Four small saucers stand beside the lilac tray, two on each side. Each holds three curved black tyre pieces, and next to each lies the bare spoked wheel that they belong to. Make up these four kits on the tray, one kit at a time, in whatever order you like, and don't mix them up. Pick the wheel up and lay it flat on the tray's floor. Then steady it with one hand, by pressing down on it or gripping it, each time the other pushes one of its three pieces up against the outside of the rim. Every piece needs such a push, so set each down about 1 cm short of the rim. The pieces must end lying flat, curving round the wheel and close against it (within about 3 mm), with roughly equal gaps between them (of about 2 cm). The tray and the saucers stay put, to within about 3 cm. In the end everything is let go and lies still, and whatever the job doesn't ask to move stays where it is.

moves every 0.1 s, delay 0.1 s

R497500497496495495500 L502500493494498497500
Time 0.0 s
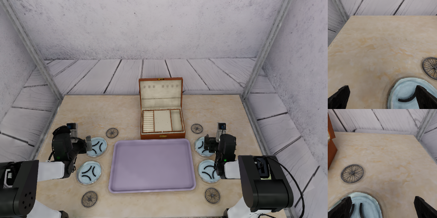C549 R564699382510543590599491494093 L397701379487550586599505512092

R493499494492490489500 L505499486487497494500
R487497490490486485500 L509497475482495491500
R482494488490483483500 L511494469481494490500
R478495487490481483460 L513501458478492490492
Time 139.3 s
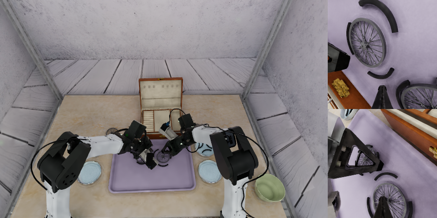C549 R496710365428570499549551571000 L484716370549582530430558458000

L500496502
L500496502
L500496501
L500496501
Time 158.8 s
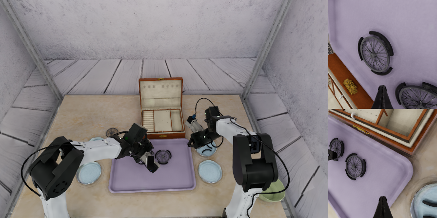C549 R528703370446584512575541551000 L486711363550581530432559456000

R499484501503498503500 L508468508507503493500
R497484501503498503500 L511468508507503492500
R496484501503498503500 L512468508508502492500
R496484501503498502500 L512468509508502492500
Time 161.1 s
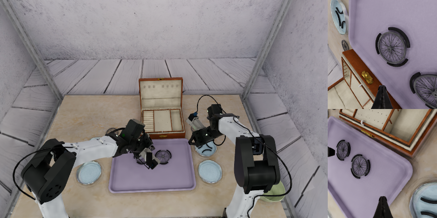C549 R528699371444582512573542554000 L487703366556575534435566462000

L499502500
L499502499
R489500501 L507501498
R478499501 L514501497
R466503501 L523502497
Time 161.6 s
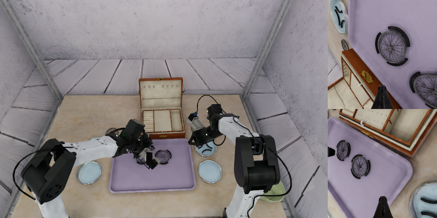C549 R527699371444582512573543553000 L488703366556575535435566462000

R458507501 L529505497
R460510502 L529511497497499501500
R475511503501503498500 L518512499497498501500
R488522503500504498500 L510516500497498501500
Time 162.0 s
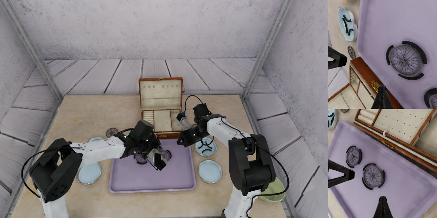C549 R513698370442581512571543557000 L497702364557575534435567463000

R496531501498504497500 L504519500498498501500
R498537499498503497500 L504521502
R498536499498502497500 L505521502
R497531499498501497500 L504519501
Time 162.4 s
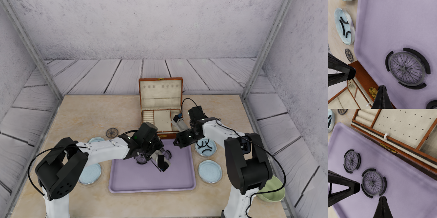C549 R511702371442580513572543555000 L499705364556575534435566462000

R498524500499501497500 L503516500
R500522499499501497500 L502515499
R502522497499501497500 L500516499
R502524496498501497500 L500518498
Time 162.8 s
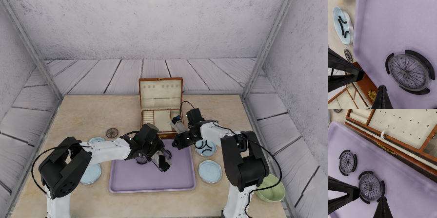C549 R509706372442580514572542555000 L500707365557575535436567462000

R503526495498501497500 L499520497
R502526495498500497500 L498521497
R502523495498500497500 L498520496
R502519496498500497500 L498518497
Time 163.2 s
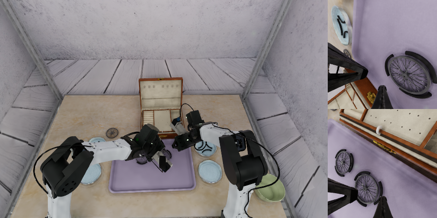C549 R509709372442580514572542555000 L500708365557574535436567462000

R502517495498500497500 L498516497
R503516494498500497500 L498514497
R503516494497500497500 L498514497
R503516494497500497500 L497514496498500502500
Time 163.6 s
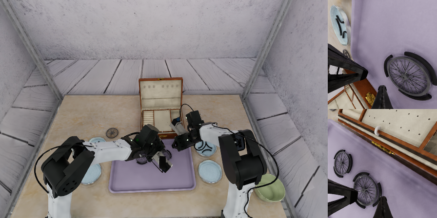C549 R509710372442580515572542555000 L501709365557574535436567462000

R502514494497500497500 L497513496
R502509496 L498509497
R501503499 L500503499
hold
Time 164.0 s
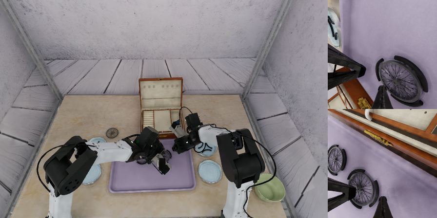C549 R510713370444582512573542554000 L500713364555576534435565461000

L501498501
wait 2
R498504500 L501503498
R497508499 L501507496
R497511499 L500507497
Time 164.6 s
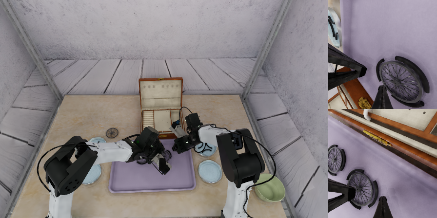C549 R510714371444582513573541554000 L500713364556576534435565461000

R498511498 L499507498
R499507499 L498504500
R499503500 L499502500
L498502500
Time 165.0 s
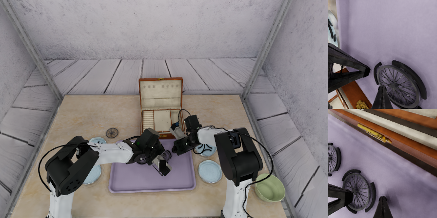C549 R509716370444582513573541554000 L500714363556576534435565462000

L498503500
R499502499 L496506497499499501500
R500502498 L493509495
R500501498 L490513493497499503500
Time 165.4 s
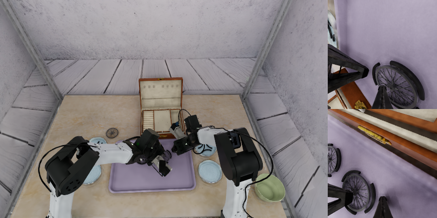C549 R509716371444582513573541555000 L500715363555576534435565461000

R500502498 L489514492496499505500
R497497498501501500500 L488517490494499507500
R494492498502501500500 L486521488493499508500
R492492497 L485521488493499508500
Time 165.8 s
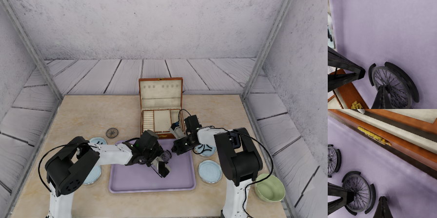C549 R509716371444582514573541554000 L499716362555576534435565461000

R491492495 L485520489493499508500
R492493496 L485520489493499508500
R493493496 L485520488493500508500
R493493496 L486520488493500508500
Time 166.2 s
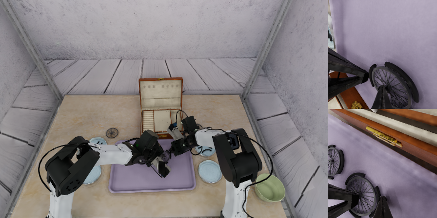C549 R507716370445582514574540554000 L499716362555576534435565461000

R492492495 L486520488493500508500
R491492495 L487519488494500507500
R491492495 L488519489494500507500
R495492498500498503500 L488519489494500507500
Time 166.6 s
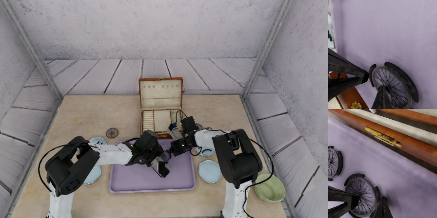C549 R507716370447583516576539553000 L499716362555576534435565461000

R499491502499497504500 L487519489494500507500
R502492503499497504500 L491513492496500505500
R506492504499497504500 L495506496498500502500
R505482505500497504500 L499501499500500500500
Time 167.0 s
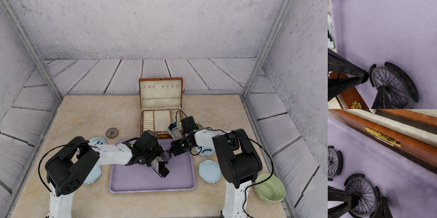C549 R507716370446583515575539553000 L499716362555576534435565461000

R506471507503497504500 L502495501501501498500
R503465508503498503500 L505491503502501497500
R501460506504498503500 L508485506504501495500
R501457506504498504500 L511480508505501494500
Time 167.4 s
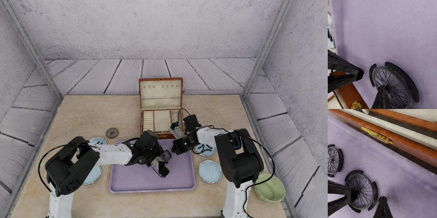C549 R509714370446583513575541552000 L499716363555576534435565461000

R502458505505498504500 L513475510506501492500
R506461503504498503500 L513469510506501492500
R508464501503498503500 L513463510506501492500
R509466501503498503500 L513457509506501493500
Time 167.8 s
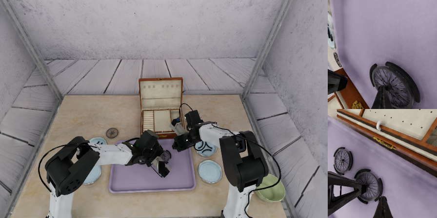C549 R510708370445583514574541553000 L499716363556576535435566461000

R510468501504498503500 L513451509506501493500
R519472501503498503500 L501451510506501493500
R525474502503498503500 L491454510505501494500
R527476503503498503500 L484461508504501495500
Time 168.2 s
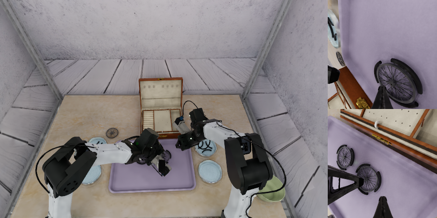C549 R515704370446583513575541552000 L499712363555576535435565461000

R522477503504497503500 L482470506502502497500
R512477502504496503500 L489476502502503497500
R509477502505496503500 L494477500502504496500
R508478503504497503500 L495476500502504496500
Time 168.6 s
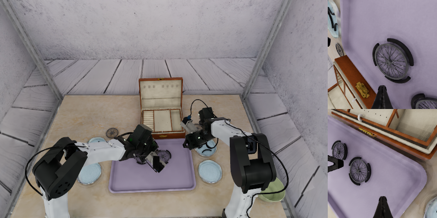C549 R523704370446583512575542551000 L492709364553577535435564459000

R509479503504498503500 L495475502503504496500
R509479504504498503500 L496473504503503495500
R508480504504498503500 L497474503503503495500
R507480504504498503500 L497475502503503495500
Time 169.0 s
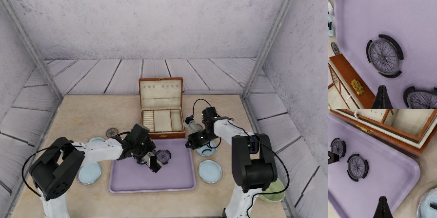C549 R526704369446584511575542551000 L489709364552579533434561457000

R507481504504498503500 L497475503503503495500
R505482504504498503500 L499475503504503495500
R502482504504498503500 L502474503504503494500
R500482504504498503500 L505474503505504494500
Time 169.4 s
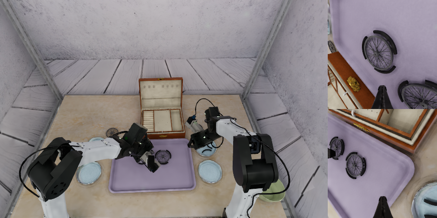C549 R528703369446584511575541551000 L486710364551580532433560456000

R499482505504498503500 L506474503505504494500
R499482505504499503500 L506474504505503494500
R499483505504499503500 L506474504505503494500
R499485504503499503500 L506477504504502494500
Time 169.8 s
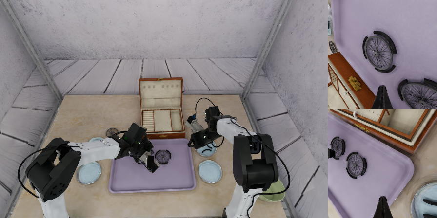C549 R528702370446583511574541552000 L486708364552579532433561458000

R500488502503499502500 L505485504503502496500
R500492501 L504493503501501498500
R500496500 L503497503
L502498503
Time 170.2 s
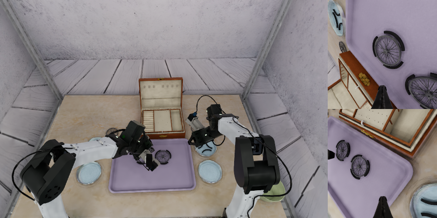C549 R528699371444582513573542554000 L487704364555577533434564460000

L502498504
L502498503
L501499503
hold
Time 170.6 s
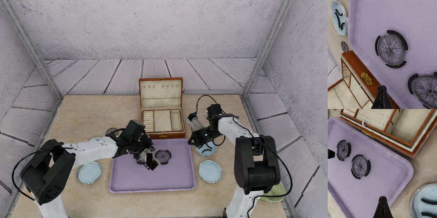C549 R528698371444582513573542554000 L488703364556576534435565461000

L499503500
L500503500
L500503499
L500503500
L499503500
L500503499
L500503500
L499503500
L499503500
hold
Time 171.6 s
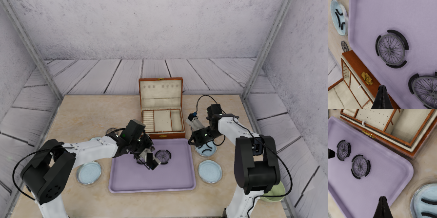C549 R528698371444582513573542554000 L488703365556576533435565461000

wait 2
R503501505502495495500 L499500499496494497500
R505501510505490491500 L498500498492487494500
R509502519506485487500 L497500496488482491500
R513506522505482484500 L496500494485479490500
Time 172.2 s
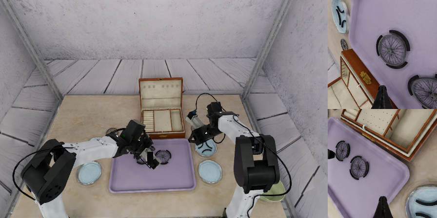C549 R528697374446583514572537559000 L488703365556576534439565455000

R517510523504481483540 L495499492484478490500
R519511523503480482540 L495495492485478489500
R519511522502479482540 L495493492485477488500
R520511524501478482540 L495490491485477487500
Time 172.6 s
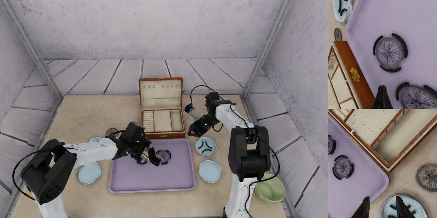C549 R532696385455588514564521574043 L486706363555577533455560434000

R522511522500478482537 L496488492486477487500
R523512521498478482518 L497488492486477487500
R523515519497478482500 L497489492486477487500
R523518518496478482500 L497490492485478487500
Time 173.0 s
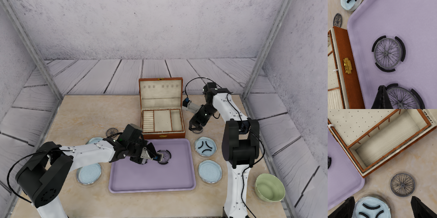C549 R536696398467593513549506587084 L485705361555577533478552417000

R517518504494484487500 L498490494490484490500
R515523499493485488500 L499490494491485490500
R514525496493485488500 L499490494492486490500
R513525503494485488500 L499490493492486491500
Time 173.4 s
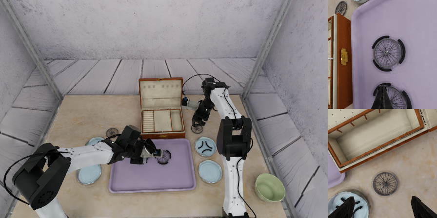C549 R540699405476597510535499594084 L483705359555576534497542409000

R510522499494489491500 L500489495495490493500
R507523492493494494500 L501489496495491493500
R504521488493496496500 L500490495495491493500
R503522490494498497500 L499490494495491493500
